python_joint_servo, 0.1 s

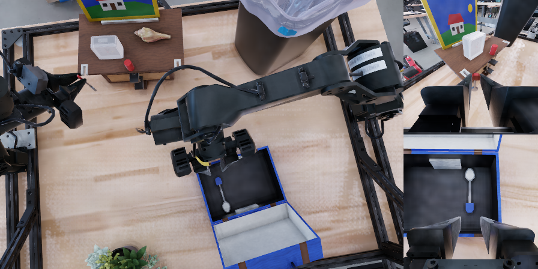R joints 2 129 104 -68 -30 82, -101 -41 79, -50 -6 -86, -14 99 1, 28. L joints 27 37 13 -7 -11 -7, 148 242 134, 56 -66 -50, -76 -64 1, 15. Camera -121 -3 697, 17 -3 -98, -15 -99 0
right.servo_j([0.026, 2.248, 1.812, -1.189, -0.526, 1.437])
right.gripper.move(0.028)
left.servo_j([0.467, 0.649, 0.230, -0.120, -0.198, -0.123])
left.gripper.move(0.015)

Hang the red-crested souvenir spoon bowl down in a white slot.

right.gripper.move(0.029)
left.servo_j([0.506, 0.665, 0.237, -0.109, -0.175, -0.103])
left.gripper.move(0.009)
